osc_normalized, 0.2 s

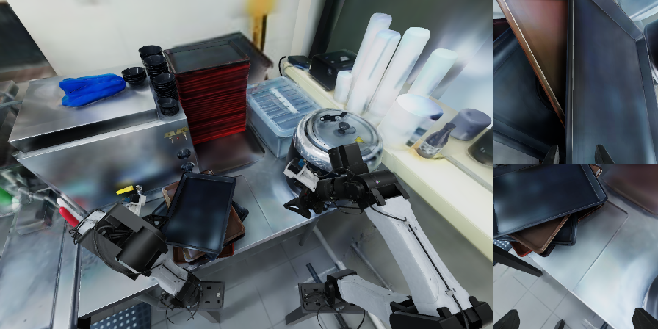R 219 -80 293, 32 62 -72, 89 -46 -1, 86. L 213 353 117, 62 -56 -55, -8 -75 66, 30. Camera -122 64 829, 65 -1 -76, 1 -100 2

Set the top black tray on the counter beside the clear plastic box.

[0.000, 0.000, 0.000, 0.000, 0.000, 0.000, -0.84, -0.003, -0.020, -0.023, 0.000, 0.000, 0.000, 0.38]
